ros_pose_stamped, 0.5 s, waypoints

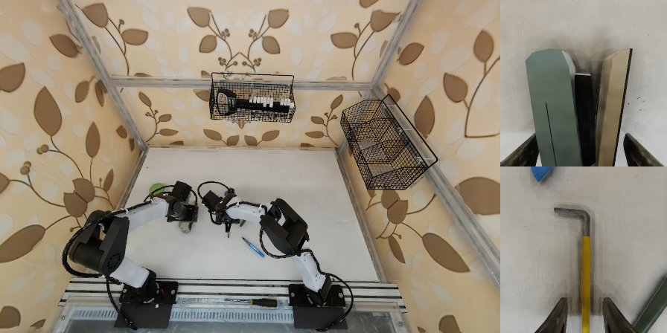R 303 32 19, 36 -2 -93, -5 -100 0, 35. L 294 229 27, 26 0 -96, 1 -100 1, 81. Camera -122 -59 902, 63 0 -77, 2 -100 1
right_pose: {position: {x: 0.3026, y: 0.0322, z: 0.0194}, orientation: {x: 0.982, y: -0.025, z: 0.186, w: 0.005}}
right_gripper: {position: 0.0350}
left_pose: {position: {x: 0.2936, y: 0.2293, z: 0.0274}, orientation: {x: 0.991, y: 0.007, z: 0.133, w: 0.003}}
left_gripper: {position: 0.0807}

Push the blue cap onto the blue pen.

right_pose: {position: {x: 0.2843, y: 0.0176, z: 0.0825}, orientation: {x: 0.977, y: 0.035, z: 0.210, w: -0.017}}
right_gripper: {position: 0.0359}
left_pose: {position: {x: 0.3057, y: 0.2116, z: 0.1015}, orientation: {x: 0.989, y: -0.036, z: 0.141, w: 0.008}}
left_gripper: {position: 0.0820}
